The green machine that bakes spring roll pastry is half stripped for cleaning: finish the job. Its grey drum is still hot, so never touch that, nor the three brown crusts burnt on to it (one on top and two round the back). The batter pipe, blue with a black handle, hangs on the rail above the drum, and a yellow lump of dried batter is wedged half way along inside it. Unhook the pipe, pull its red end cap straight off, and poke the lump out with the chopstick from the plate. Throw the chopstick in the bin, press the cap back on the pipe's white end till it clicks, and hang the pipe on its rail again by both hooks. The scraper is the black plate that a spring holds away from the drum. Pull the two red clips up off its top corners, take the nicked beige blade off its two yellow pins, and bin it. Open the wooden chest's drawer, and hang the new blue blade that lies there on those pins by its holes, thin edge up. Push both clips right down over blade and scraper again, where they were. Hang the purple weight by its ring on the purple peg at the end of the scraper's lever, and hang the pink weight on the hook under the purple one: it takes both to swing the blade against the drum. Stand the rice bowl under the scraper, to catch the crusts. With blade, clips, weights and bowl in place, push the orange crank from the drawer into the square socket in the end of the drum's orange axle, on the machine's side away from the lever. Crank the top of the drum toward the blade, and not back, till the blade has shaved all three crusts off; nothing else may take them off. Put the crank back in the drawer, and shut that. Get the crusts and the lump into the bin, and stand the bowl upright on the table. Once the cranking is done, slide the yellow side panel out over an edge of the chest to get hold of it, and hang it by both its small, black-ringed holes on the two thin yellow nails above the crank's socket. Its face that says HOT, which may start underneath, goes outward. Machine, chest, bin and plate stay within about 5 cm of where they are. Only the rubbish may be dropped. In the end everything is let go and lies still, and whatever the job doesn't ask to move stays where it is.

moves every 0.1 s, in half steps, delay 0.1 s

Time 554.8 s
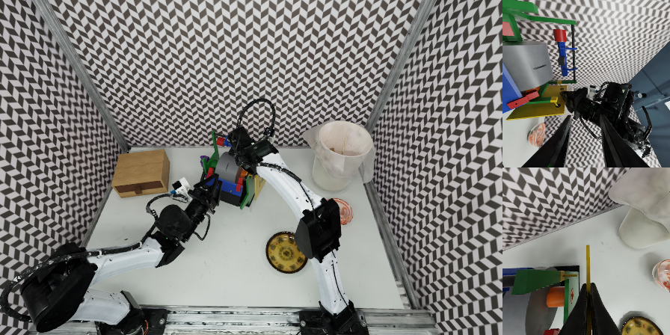C551 R507669390530574560590498457004 L468652362549484586488401488040

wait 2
R496498500502498501496
R490498502
R487496503504496502496
R484490505505496503496
R484492505505496503496
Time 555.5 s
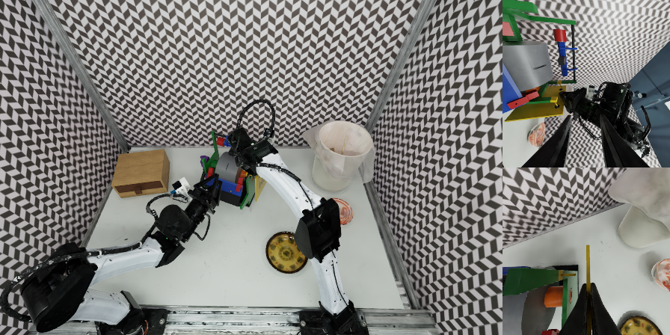C551 R507670390530575559590497457004 L468652362549484586488401488040

R487492504505496503496
R489492504505496503496
R491492504
R492488503
